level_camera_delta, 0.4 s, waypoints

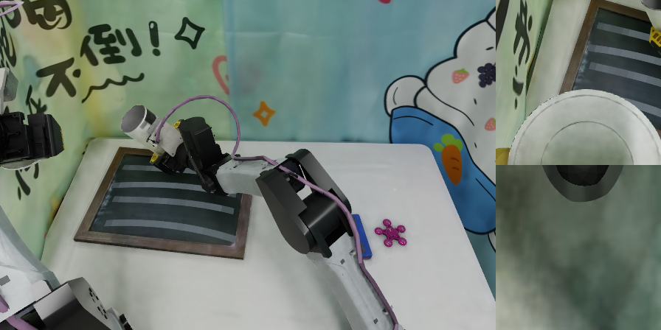R -210 619 607, -67 31 67, 53 -43 73, 75. L -344 373 359, -10 81 58, 98 -2 20, 78. Camera 726, -1 76 65, 100 1 0

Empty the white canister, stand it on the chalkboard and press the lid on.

R536505496504502459459 L500500500500500500489
